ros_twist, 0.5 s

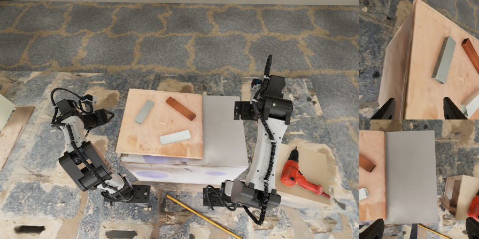R 280 -281 298, 48 -2 -88, -3 -100 1, 94. L 323 340 152, 60 -38 -70, 6 -85 52, 55. Camera -116 -33 943, 48 3 -88, 4 -100 -1

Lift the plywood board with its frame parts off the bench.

right_twist: {linear: {x: 0.000, y: 0.000, z: 0.000}, angular: {x: 0.00, y: 0.00, z: 0.00}}
right_gripper: {position: 0.094}
left_twist: {linear: {x: 0.036, y: 0.016, z: -0.104}, angular: {x: -0.48, y: -0.02, z: -0.04}}
left_gripper: {position: 0.054}
